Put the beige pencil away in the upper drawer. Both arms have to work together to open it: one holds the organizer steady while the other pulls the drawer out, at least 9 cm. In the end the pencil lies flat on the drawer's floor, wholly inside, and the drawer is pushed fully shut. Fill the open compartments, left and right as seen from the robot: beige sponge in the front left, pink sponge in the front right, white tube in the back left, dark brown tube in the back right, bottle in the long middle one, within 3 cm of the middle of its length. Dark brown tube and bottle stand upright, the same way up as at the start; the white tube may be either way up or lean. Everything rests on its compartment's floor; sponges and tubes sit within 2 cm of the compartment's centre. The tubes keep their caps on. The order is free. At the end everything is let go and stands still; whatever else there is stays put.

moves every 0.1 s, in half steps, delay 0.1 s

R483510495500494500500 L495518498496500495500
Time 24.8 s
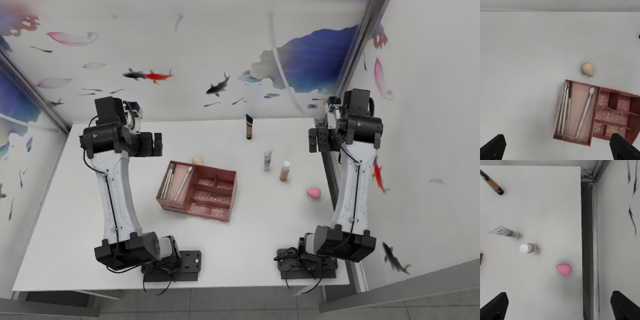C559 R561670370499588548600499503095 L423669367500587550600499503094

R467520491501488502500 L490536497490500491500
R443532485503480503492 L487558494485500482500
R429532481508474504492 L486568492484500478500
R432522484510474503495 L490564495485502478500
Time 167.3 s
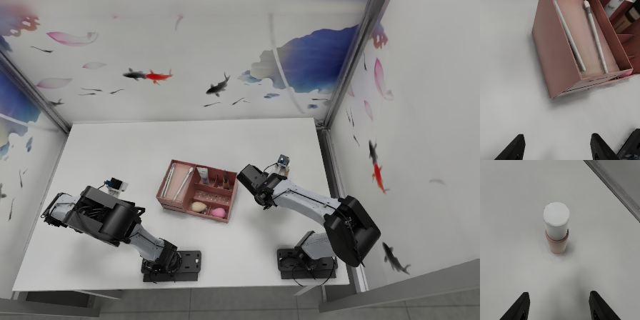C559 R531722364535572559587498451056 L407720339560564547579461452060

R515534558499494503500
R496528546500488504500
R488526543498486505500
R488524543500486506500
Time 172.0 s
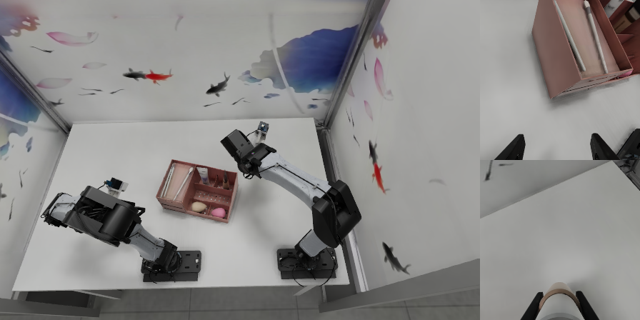C559 R506700383515572568593514465030 L407720339560564547579461452060

R431412451505504509500
R435414445505502509500
R440420435505502507500
R442426430504502505500
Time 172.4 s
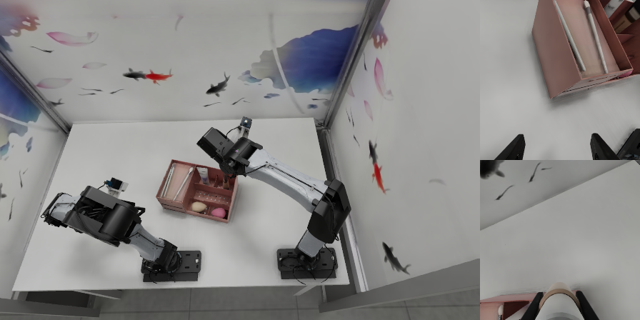C559 R490685376505571570593523470030 L407720339560564547579461452060

R446466435501502497500
R451502443499502492500
R461530457499504485500
R469550473498506484500
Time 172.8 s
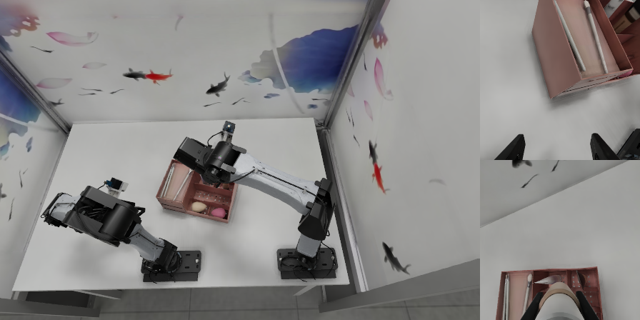C559 R478680365500572570594525475030 L407720339560564547579461452060

R473558484500506483500
R478564491503504484500
R482572492502504482500
R484582491503502480500
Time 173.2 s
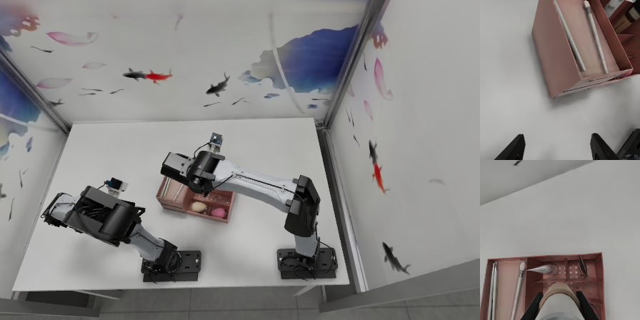C559 R472690362506574567595516474030 L407720339560564547579461452060

R484580491504502482500
R490558495505502485500
R494546496507502489500
R497536499507502491500
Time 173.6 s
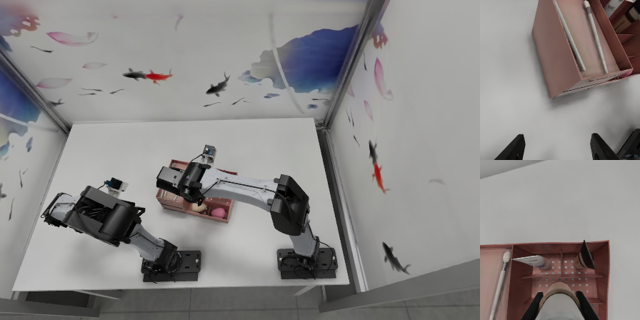C559 R469702360511575565597507475030 L407720339560564547579461452060

R500538496507502489500
R500538496506502487500
R502534495507502489500
R506526498507502489500
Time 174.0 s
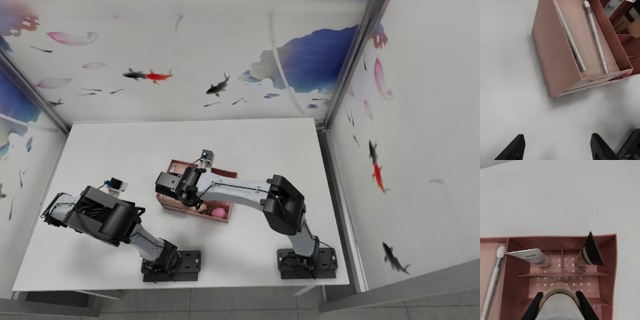C559 R468708359513575564597504476030 L407720339560564547579461452060

R506520498507502491500
R506520500507502491500
R506522498507502489500
R508522497507500489500
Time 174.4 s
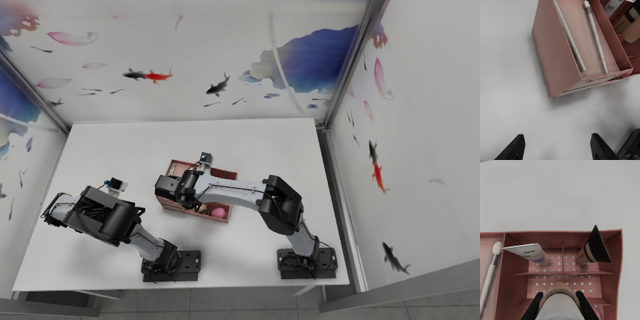C559 R467711358514576564597503476030 L407720339560564547579461452060

R508516499507502489500
R510510498507502491500
R509504501508502493500
R509502501508502493500
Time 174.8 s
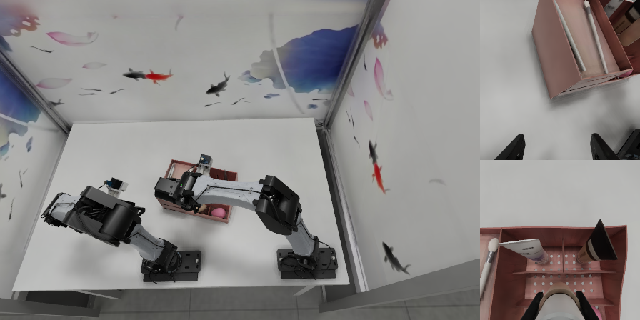C559 R467713358515576564597502476030 L407720339560564547579461452060

R509502501508502493500
R511502500508502493500
R511502500505502492500
R511504500504500492500
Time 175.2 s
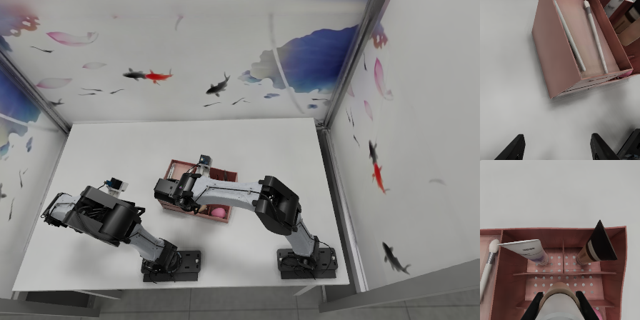C559 R467713358515574565597501476030 L407720339560564547579461452060

R509502501
R506500500
hold
hold
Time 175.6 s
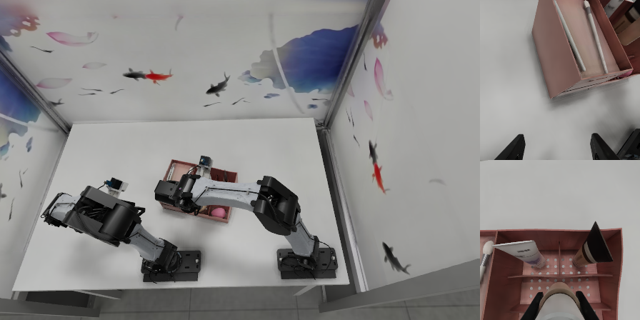C559 R468714358517573566597499475030 L407720339560564547579461452060

hold
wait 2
R500518496
R502536495
R500554496
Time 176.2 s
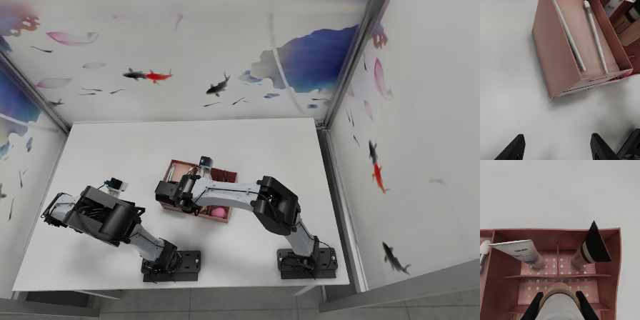C559 R469715358519573566597497476030 L407720339560564547579461452060

R493558498500498506500
R485542501502500510500
R484540502502500510500
R482534504501500508500
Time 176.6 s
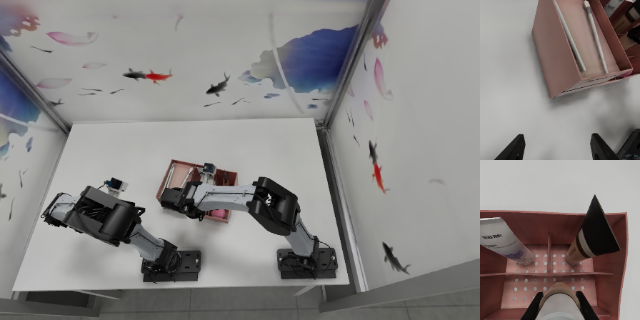C559 R470723357519573566597496476030 L407720339560564547579461452060

R484536504500500506500
R486528503
R488526502
R490522502
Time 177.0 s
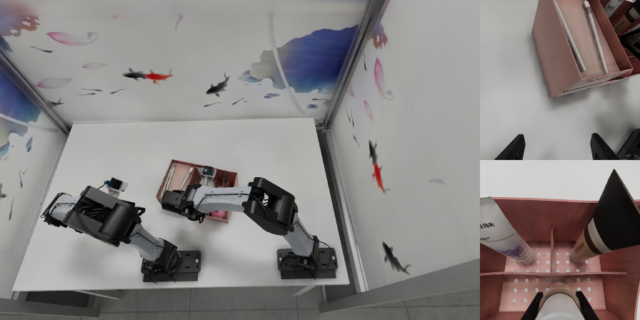C559 R470727357519573566597497476030 L407720339560564547579461452060

R492522501
R492522501
R490524502
R490522502
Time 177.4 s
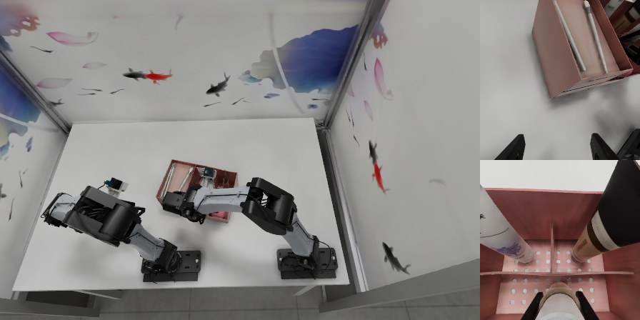C559 R470730357518573566597497476030 L407720339560564547579461452060

R492518501
R492512501
R492506501
R492506501
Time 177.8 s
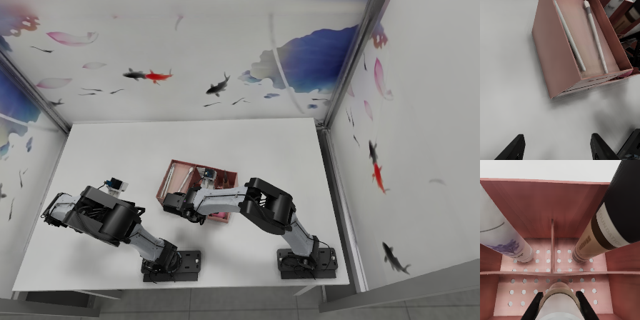C559 R469732357518573566597498476030 L407720339560564547579461452060

R494506500501500504516
R494506500501500504516
R496506500501500502510
R496504500
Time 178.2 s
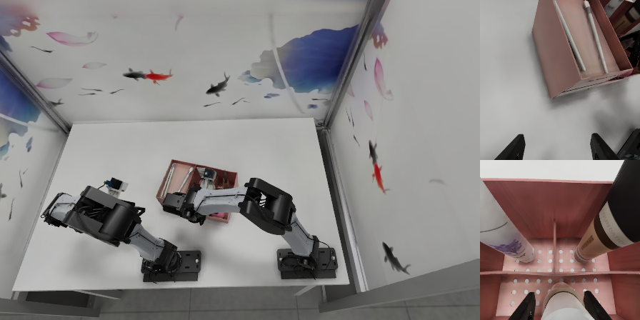C559 R469732357517572567597499476046 L407720339560564547579461452060

R498504501
hold
hold
hold
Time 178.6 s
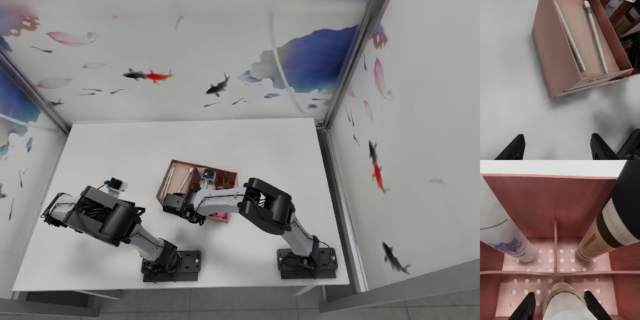C559 R469733357517572567597499476046 L407720339560564547579461452060

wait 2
R495484487
R490470474
R487454464
R487444460
R498430471
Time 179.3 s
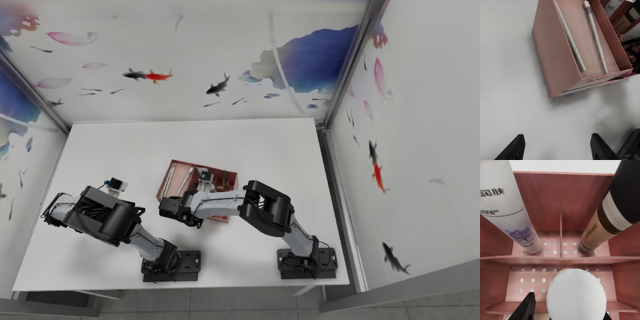C559 R466729353516572567597500477046 L407720339560564547579461452060

R506416481
R512394491
R516374496
R519400495
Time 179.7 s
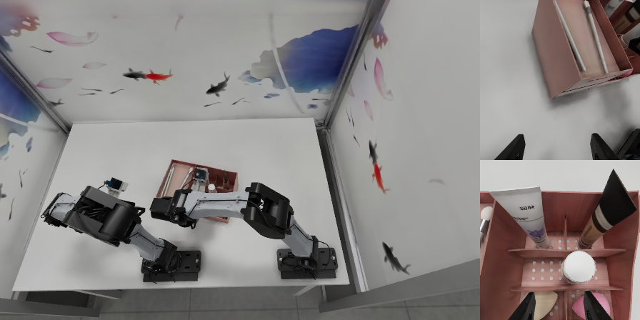C559 R463719351516572567597500476046 L407720339560564547579461452060

R523432494
R526462495
R519474495
R512474498
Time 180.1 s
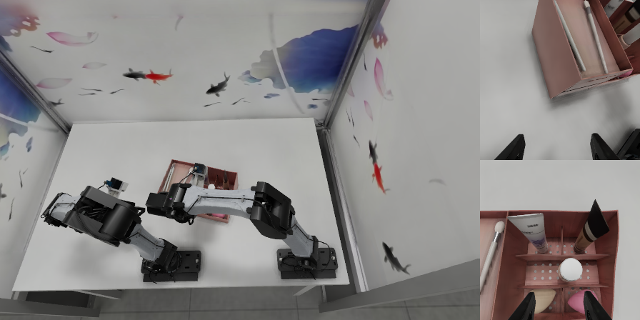C559 R465712350518572567597498476046 L407720339560564547579461452060

R508474497
R504478499
R500486500
R496496501
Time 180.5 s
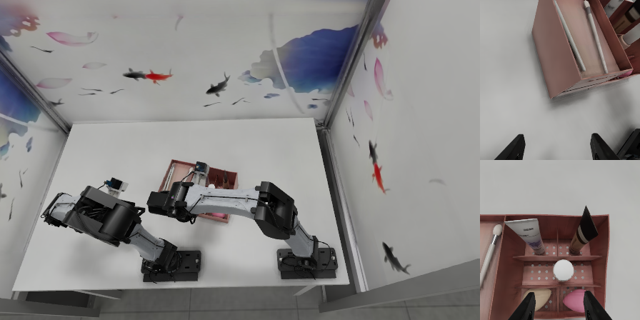C559 R466708350518572567597498476046 L407720339560564547579461452060

R496502500
R496504500
R498504501
R498504501
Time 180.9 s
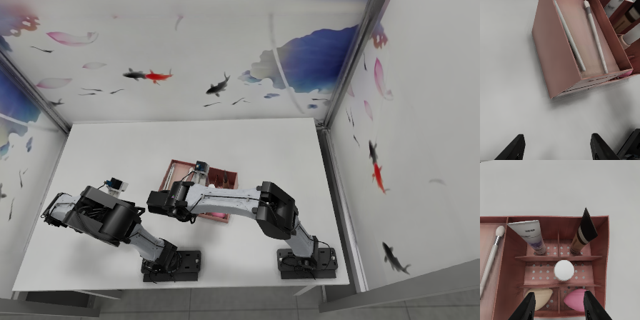C559 R466708350517572567597499476046 L407720339560564547579461452060

R498504501
R498504501
R498504501
R498504501
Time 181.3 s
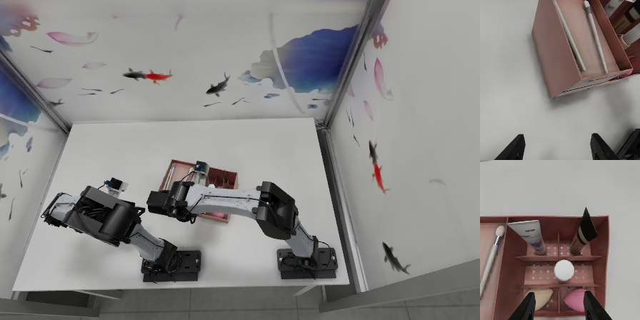C559 R466708350517572567597499476046 L407720339560564547579461452060

R498504501
R498504501
R498504501
R500504500
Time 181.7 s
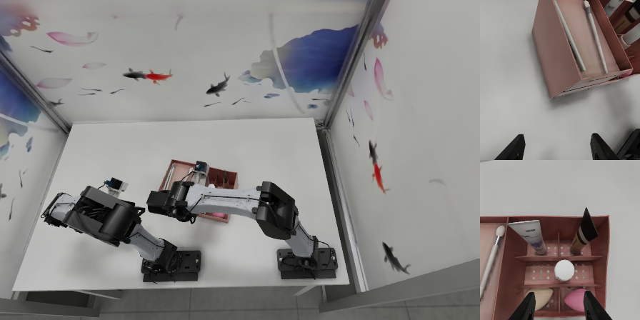C559 R466708350517572567597499476046 L407720339560564547579461452060

done
